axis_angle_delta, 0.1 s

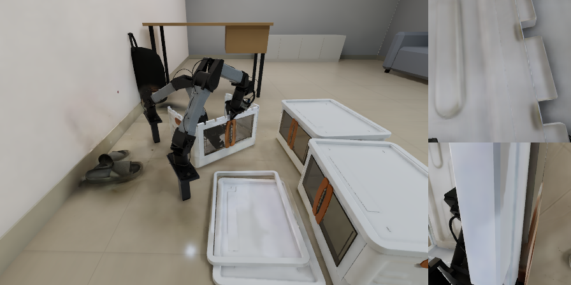R 374 -89 264, -8 32 -94, 14 -93 -33, 20. L 366 24 35, 65 17 -74, 2 -98 -20, 92. Camera -186 -976 728, 39 76 -52, 89 -46 0

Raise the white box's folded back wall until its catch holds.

right position: 0.4 -0.4 -0.5; rotation: 0.68 0.15 -0.72 0.7; gripper: 1.6
left position: -0.7 2.8 -1.0; rotation: 0.94 0.28 0.19 5.5; gripper: 9.2
